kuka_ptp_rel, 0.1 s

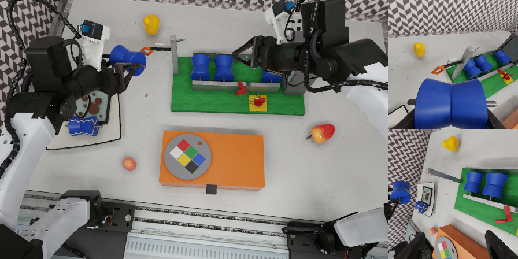R joints 24 96 86 -38 -30 26, 375 -42 243, 32 70 -64, 28 -72 -64, 71. L joints 5 64 45 -16 31 5, 341 249 223, 75 -45 -49, -39 -89 23, 64. Camera -11 50 799, 33 2 -94, 10 -99 1

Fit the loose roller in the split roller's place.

R: GRIP(71.6)
L: PTP_REL {A1 -2.81, A2 1.16, A3 -1.63, A4 4.66, A5 1.19, A6 0.32}
L: GRIP(23.3)
